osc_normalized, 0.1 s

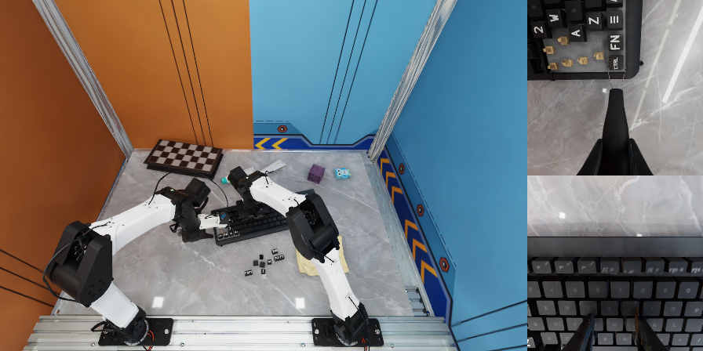R 377 -15 38, 15 4 -99, 26 -97 0, 38. L 280 157 79, 10 -7 -99, -97 -22 -8, 23. Camera -124 -59 885, 64 0 -77, 0 -100 0

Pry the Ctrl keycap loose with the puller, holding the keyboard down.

[0.000, 0.000, 0.000, 0.000, 0.000, 0.000, 0.33, -0.021, -0.007, -0.002, 0.023, -0.097, -0.001, 1.00]
